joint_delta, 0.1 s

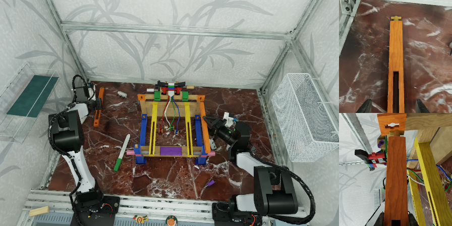R joints 4 80 27 44 -43 90, 353 -162 193, 66 74 -10, -14 0 -99, 24. L joints 17 118 78 -4 6 6, 523 437 58, 70 10 -71, 14 -99 0, 48. Camera -155 -23 967, 57 3 -82, 6 -100 0

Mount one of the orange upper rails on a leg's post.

R504518514506505501476 L500500500500500500501
